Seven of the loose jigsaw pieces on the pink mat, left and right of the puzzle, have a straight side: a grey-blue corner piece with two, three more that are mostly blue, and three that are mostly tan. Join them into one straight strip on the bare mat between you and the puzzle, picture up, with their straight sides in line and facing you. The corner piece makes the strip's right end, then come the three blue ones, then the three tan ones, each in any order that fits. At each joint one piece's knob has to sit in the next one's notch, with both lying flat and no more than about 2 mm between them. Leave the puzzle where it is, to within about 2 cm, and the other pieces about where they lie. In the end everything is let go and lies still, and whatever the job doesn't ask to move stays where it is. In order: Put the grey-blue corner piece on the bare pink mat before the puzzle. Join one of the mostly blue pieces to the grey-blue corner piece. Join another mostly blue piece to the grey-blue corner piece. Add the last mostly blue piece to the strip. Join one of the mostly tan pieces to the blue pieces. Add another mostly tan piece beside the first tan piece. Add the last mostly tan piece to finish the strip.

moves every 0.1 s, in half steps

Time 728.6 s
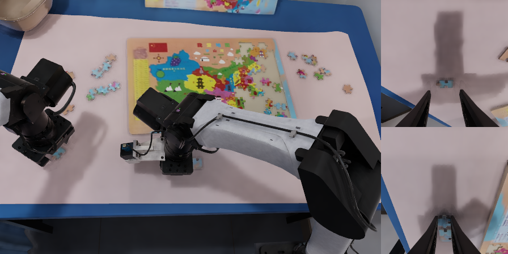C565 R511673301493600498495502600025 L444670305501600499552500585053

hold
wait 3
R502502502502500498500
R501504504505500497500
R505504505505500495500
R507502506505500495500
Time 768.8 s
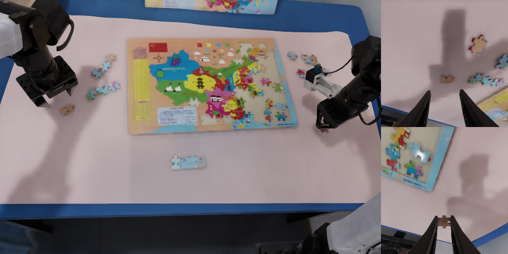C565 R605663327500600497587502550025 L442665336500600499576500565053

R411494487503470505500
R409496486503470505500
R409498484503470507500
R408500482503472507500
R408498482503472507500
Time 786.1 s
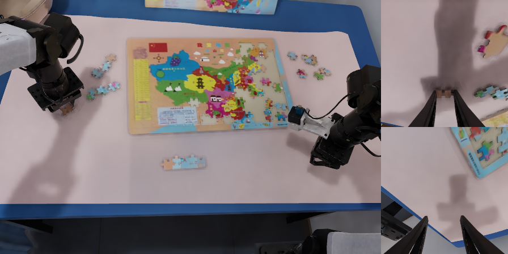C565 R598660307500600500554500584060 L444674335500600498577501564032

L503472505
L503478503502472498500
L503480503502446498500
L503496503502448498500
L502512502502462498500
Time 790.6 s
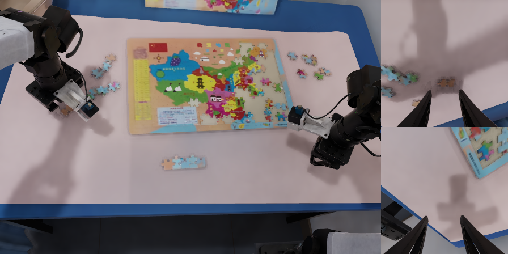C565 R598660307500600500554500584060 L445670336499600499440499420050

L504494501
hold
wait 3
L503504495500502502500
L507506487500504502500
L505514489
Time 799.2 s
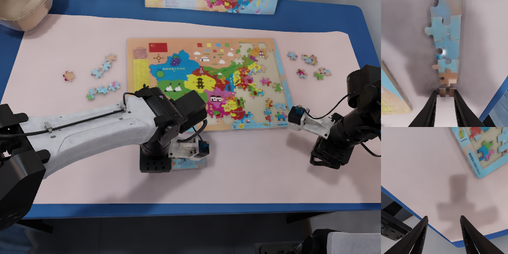C565 R598660307500600500554500584060 L501675303499600499504499400032

L511498498
L506500499
L504498499
L502498498
L504498499
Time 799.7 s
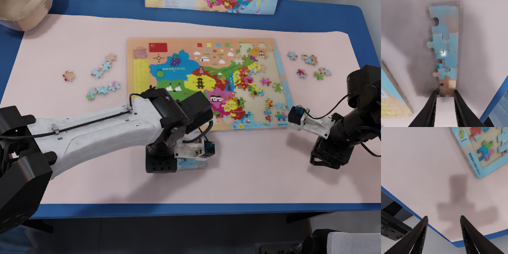C565 R598660307500600500554500584060 L505675303501600500504500400032

L502500500
L500500502
L498500502
L498500500
hold
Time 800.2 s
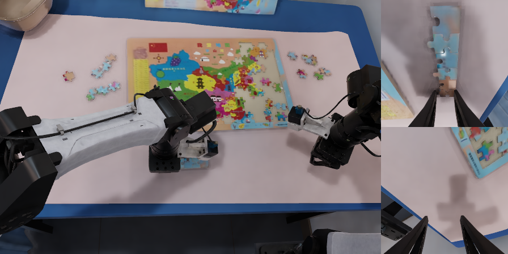C565 R598660307500600500554500584060 L506675303501600500504499400032

L496500499
L494500499
L492500498
L492500500
L492500500
L492500498
L492500500
L492500500
L492500498
L492500498
L492500498
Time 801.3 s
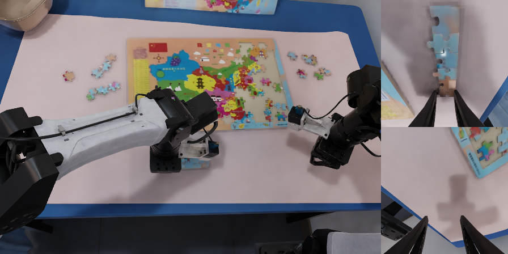C565 R598660307500600500554500584060 L506675303500600500504500400032

L494500501
L494500501
L498498500500500502514
L502494500500500500509
L503492503500500500517
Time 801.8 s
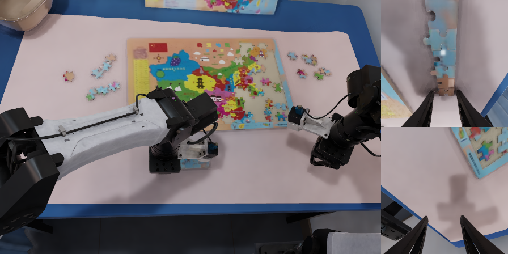C565 R598660307500600500554500584060 L506675302498600499504499400044

L505490505502500498511
L507472506503500497507
L508454508
L505432505503500495500
L502418502504500493500
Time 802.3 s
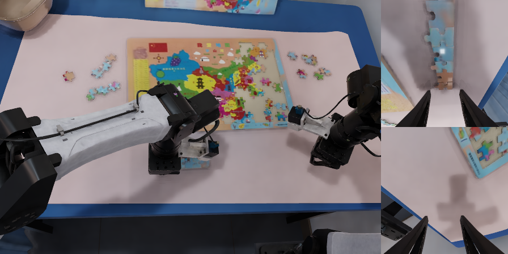C565 R598660307500600500554500584060 L505671302496600498504498400053

L482428515503484495500
L468434532506468493500
L461438549508456490500
L455440564511448488500
L451450563511446488495
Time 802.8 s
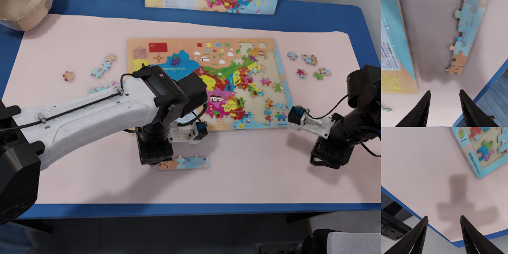C565 R598660307500600500554500584060 L497667307495600496524497403052

L453458557510446490495
L454464553510446492500
L455464556510446490500
L454462560512446490500
L454462562512446490500
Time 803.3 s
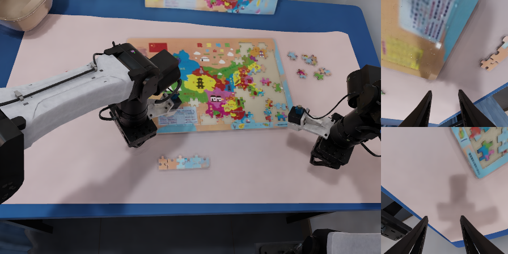C565 R598660307500600500554500584060 L486667316494600494555498417049

L456460562515446489500
L456460562515446489500
L456462562514446491500
L455462564514446491500
L457462564514446491500
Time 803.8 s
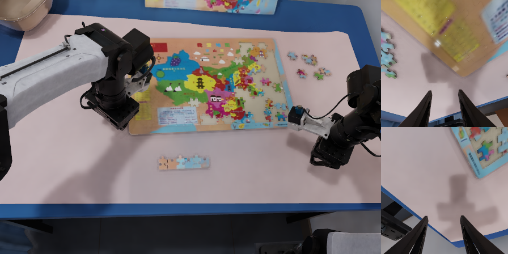C565 R598660307500600500554500584060 L474667325495600493580500440049

L457462566514446491500
L457466566514446493500
L455472564511444494500
L454480562509444496500
L450488561507446495500
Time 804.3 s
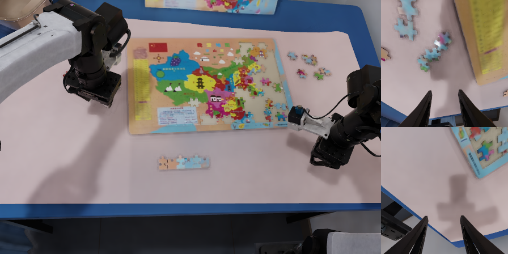C565 R598660307500600500554500584060 L465664336498600497595501470049

L448492558505446497500
L448490558507446497500
L450488559507446497500
L449486556507446497500
L448488558507444497500
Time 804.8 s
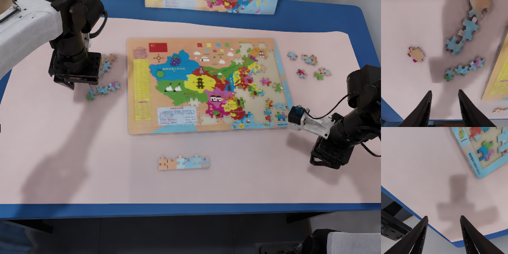C565 R598660307500600500554500584060 L454665346499600497600501503049

L447492556507444497500
L465492539505460497500
L468496534505464497500
L473496531505468497500
L474498535507468497500
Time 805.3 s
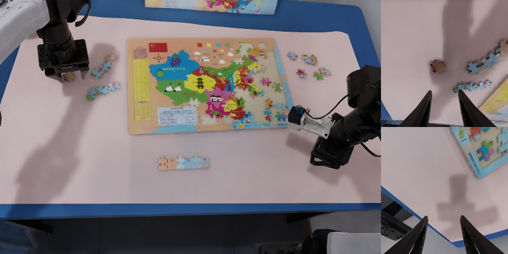C565 R598660307500600500554500584060 L447667353499600497596502528049

L479496530507474497500
L480496526505476497500
L483496523507478497500
L485498523507480497500
L485498523507482497500
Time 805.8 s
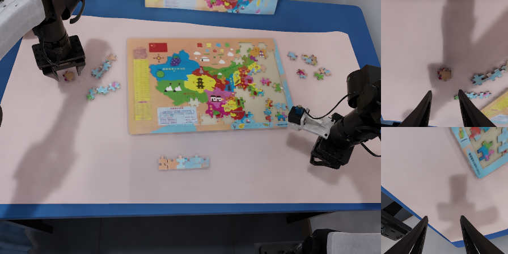C565 R598660307500600500554500584060 L443668355499600496591503541049

L486502526507482497500
L486502528507482497500
L487498524507484497500
L489492520509488498500
L492488517509492498500
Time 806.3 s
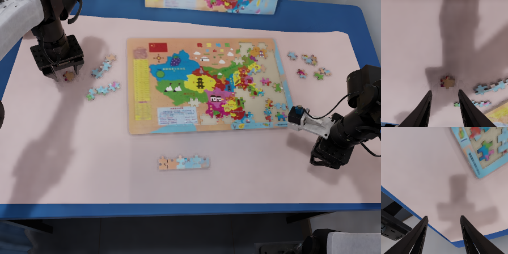C565 R598660307500600500554500584060 L442671357499600496588503548049

L495486515509496498500
L497486516509496496500
L497486516509498496500
L497486516509498498500
L495484513507498497500
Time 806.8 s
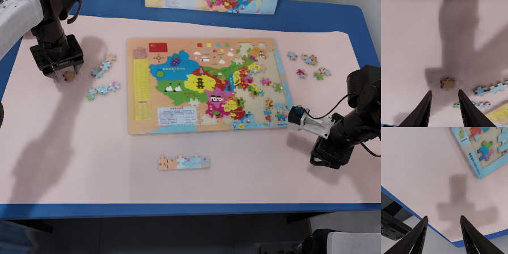C565 R598660307500600500554500584060 L441671357499600496587502549049

L497484512507498497500
L500484508
L503484507
L503484505
L502484502
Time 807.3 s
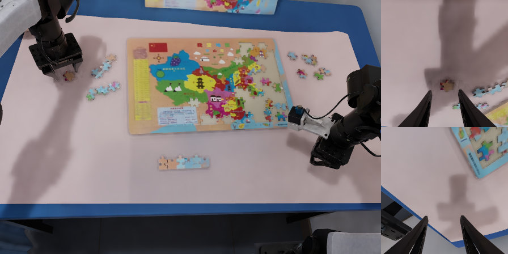C565 R598660307500600500554500584060 L441671358500600498587501550049

L502486502
L502488500
L500492500
hold
hold
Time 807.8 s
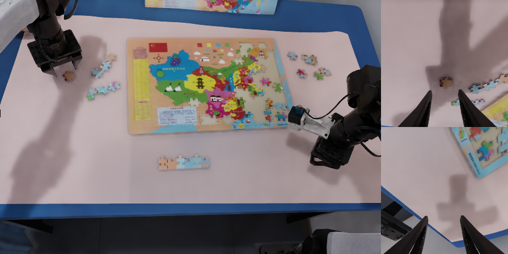C565 R598660307500600500554500584060 L441669359501600500587499550049

L500504498
L500504498
L500504498
L500504498
L500504498
L500504498
L500504498
L500504498
L502512500498504500500
L503520503
L503522503498506500500
L502526502
L502530502
L502534502
L502538500
L500540500
L500542500
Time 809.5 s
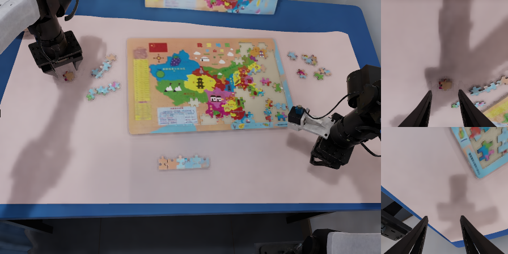C565 R598660307500600500554500584060 L441670359501600500587499549049

L500538500
L500534498
L500532498
L500532498496504501500
L500530498496504501500
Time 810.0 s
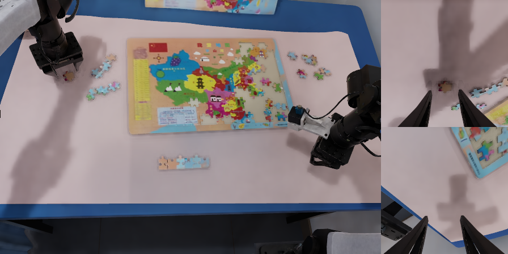C565 R598660307500600500554500584060 L441671360501600501587499549049

L500530498496504501500
L499528496
L499526496
L499516496
L500504500
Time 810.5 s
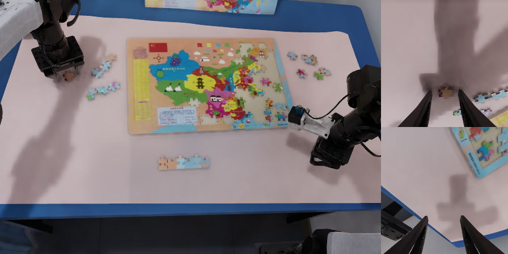C565 R598660307500600500554500584060 L441674359501600499588500548049

hold
hold
L500502500500500500471
L500502500500500500471
L500500500500500500484
L502500500500500500495
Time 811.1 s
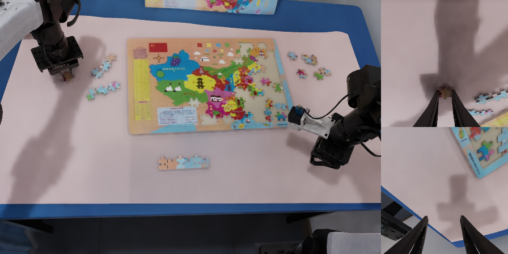C565 R598660307500600500554500584060 L441674359500600499588501548024

L502476500500500500495
L502452502500500500495
L499432496500500500505
L497418485
L512432464498516500500
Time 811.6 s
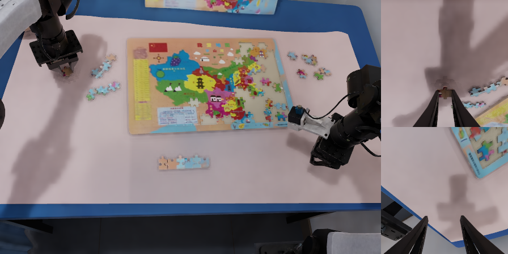C565 R598660307500600500554500584060 L441670359500600498588501547024

L530440455500532500500
L546440449504546499500
L557436453509554498500
L556440459513558495500
L551448464513558495500
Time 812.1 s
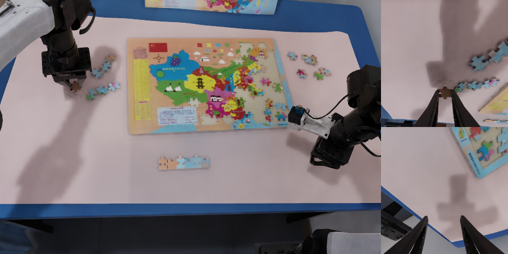C565 R598660307500600500554500584060 L449669347498600492598503520024

L545454463513556495500
L547456465514556493500
L549458462514556493500
L549456464516558493500
L549458464516558493500
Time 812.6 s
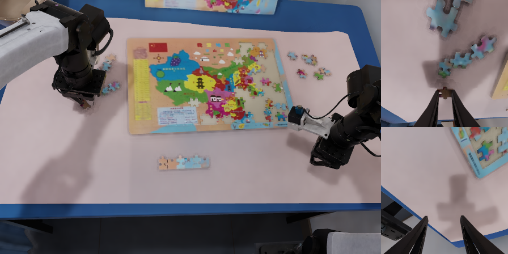C565 R598660307500600500554500584060 L458670337498600492599501484024

L549458464514558493500
L549460464514558493500
L549460462512556492500
L548462459512556492500
L548462459512556492500
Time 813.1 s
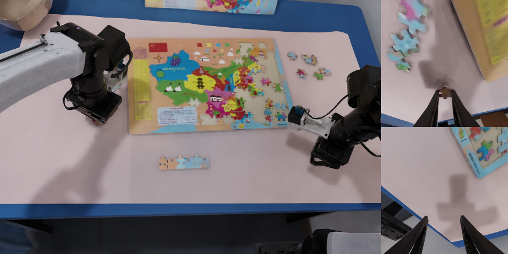C565 R598660307500600500554500584060 L467671326497600493587499450024

L548462459512556492500
L548462459512556492500
L548464459512558492500
L548464459512558492500
L548466459510556492500
